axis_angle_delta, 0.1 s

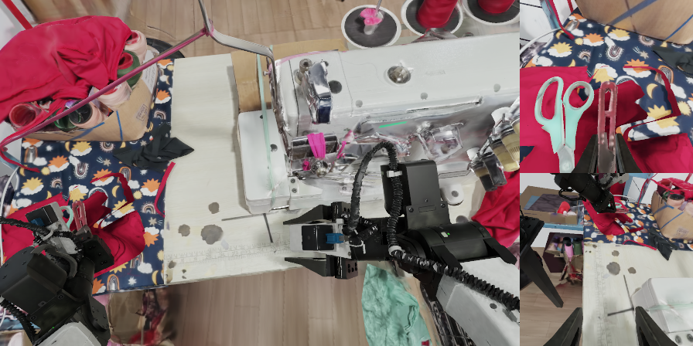R 239 -4 143, 6 88 -46, 98 3 19, 49. L 268 381 40, 74 37 -57, 45 -89 0, 16. Camera 133 36 649, 40 2 -92, 2 -100 -1

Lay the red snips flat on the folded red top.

right position: 0.0 0.0 0.0; rotation: -0.92 -0.03 -0.38 0.1; gripper: 5.0
left position: -0.8 -0.5 -1.2; rotation: -0.68 0.64 0.36 1.4; gripper: 3.4
